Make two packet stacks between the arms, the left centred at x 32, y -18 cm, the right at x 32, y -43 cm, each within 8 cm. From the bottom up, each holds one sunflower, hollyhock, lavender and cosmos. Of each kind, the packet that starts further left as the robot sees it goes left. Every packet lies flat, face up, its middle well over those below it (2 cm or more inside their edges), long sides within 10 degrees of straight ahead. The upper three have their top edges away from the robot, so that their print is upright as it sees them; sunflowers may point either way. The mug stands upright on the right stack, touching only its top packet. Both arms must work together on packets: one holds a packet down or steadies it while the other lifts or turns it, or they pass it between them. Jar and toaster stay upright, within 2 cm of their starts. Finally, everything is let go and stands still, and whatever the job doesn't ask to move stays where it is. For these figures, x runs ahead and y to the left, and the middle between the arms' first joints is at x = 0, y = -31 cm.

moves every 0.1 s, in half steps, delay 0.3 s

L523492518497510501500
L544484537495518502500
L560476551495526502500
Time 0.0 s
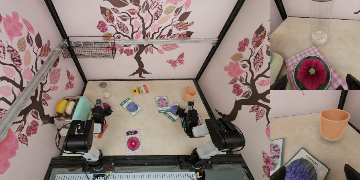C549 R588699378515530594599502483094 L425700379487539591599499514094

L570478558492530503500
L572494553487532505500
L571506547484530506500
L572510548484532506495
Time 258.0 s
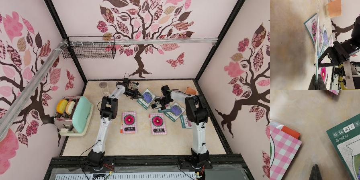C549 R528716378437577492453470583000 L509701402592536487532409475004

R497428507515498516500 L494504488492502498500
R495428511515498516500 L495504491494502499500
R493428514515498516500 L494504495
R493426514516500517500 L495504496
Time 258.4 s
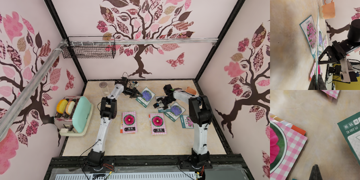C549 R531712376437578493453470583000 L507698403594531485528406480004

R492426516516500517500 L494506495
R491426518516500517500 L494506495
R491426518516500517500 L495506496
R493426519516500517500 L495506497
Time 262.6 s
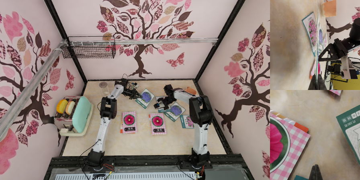C549 R533712376439579493454473584003 L506703399594531483529405487004

R510452525496536503500 L467422471523474502500
R514454527496538503506 L463444467517472506500
R516456527496540500506 L460458463514472507500
R516460527496538500500 L459462460513472506500
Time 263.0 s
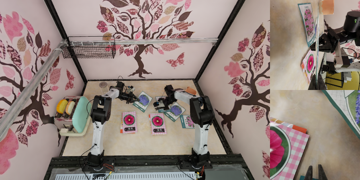C549 R533712376439579494466481592011 L500693387595530492529405491004

R515460529496538500506 L458462458514470507500
R517460528496538500506 L455464454515470505500
R517460528496536498500 L457470455513470506500
R519460529496538498506 L457478455513470506500
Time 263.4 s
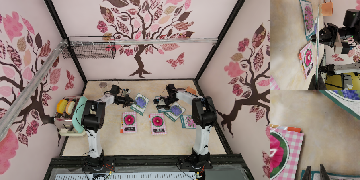C549 R535709377440580499482488598018 L494690378595532503532406494004

R519460529496540498506 L455484454513470506500
R518460531498538499500 L456490452513470506500
R520458532498538499507 L455498454513470506500
R520460532498540499507 L454504453513468506500
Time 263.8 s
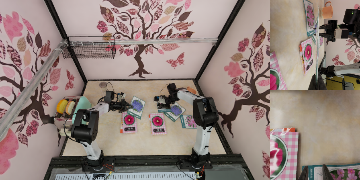C549 R537708379442581503498496600026 L487687367593534514534406497004

R520460532498538499500 L456508457513470506500
R519458534500538500506 L457516460510470507500
R518458533500536500506 L462520468513472506500
R518458533503532499500 L465524472510472507500
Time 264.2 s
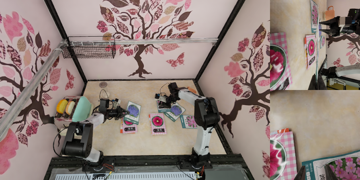C549 R539707380445583506515503599033 L480689356590535525536407501004

R515456534504528500500 L469522481511476505500
R515454534507526499506 L478518496511482505500
R512452535509524500506 L485518508512486503500
R512452535509522500500 L489516513512488503500
